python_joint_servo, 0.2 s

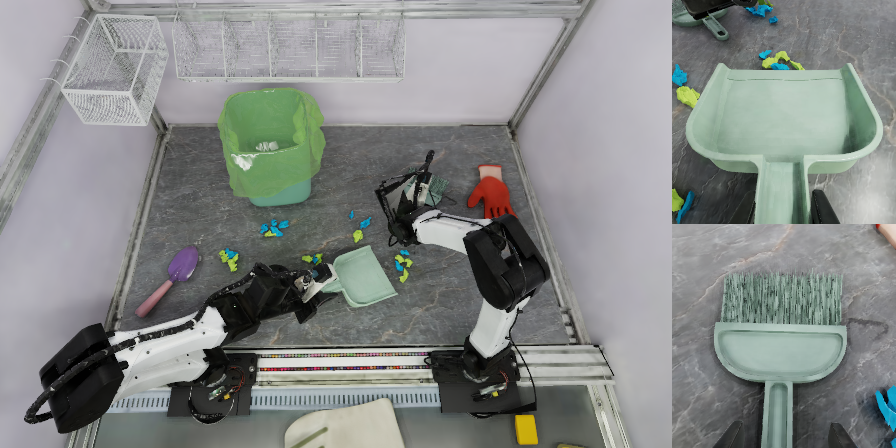R joints 30 106 57 -9 41 44, 410 -202 55, 68 -38 -63, -48 -88 2, 46. L joints -54 57 17 9 9 7, 157 37 99, 36 -78 -52, -91 -42 0, 26. Camera -124 31 935, 48 -2 -88, -2 -100 1
right.servo_j([0.518, 1.849, 1.000, -0.150, 0.722, 0.767])
right.gripper.move(0.046)
left.servo_j([-0.949, 0.988, 0.289, 0.163, 0.154, 0.118])
left.gripper.move(0.026)

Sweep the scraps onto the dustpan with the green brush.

right.servo_j([0.504, 1.911, 0.997, -0.078, 0.713, 0.754])
left.gripper.move(0.000)
